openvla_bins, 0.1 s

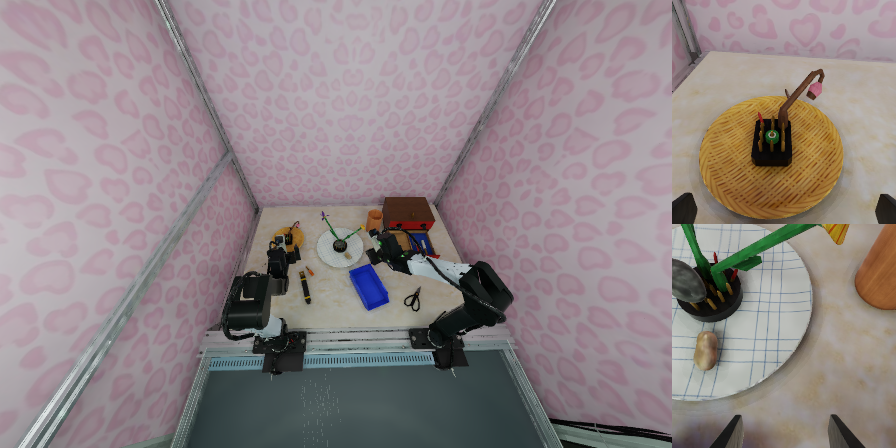R 168 127 913, -32 -4 95, 89 -37 29, 47. L -239 111 923, -9 -51 85, 99 -11 4, 94. Camera 887, -1 -64 -77

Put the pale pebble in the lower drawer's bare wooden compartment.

122 129 129 127 126 125 132 128 128 128 128 128 128 255
